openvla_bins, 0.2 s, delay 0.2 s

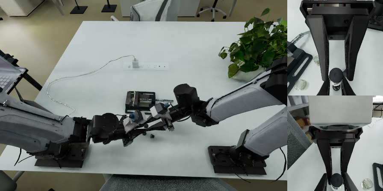R 16 120 491, -90 42 8, -31 -77 55, 29. L 0 135 506, 84 3 54, 32 78 -54, 20. Camera 563, -1 -56 -83

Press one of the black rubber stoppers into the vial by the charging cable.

128 124 121 128 128 128 80 128 128 128 128 128 128 21
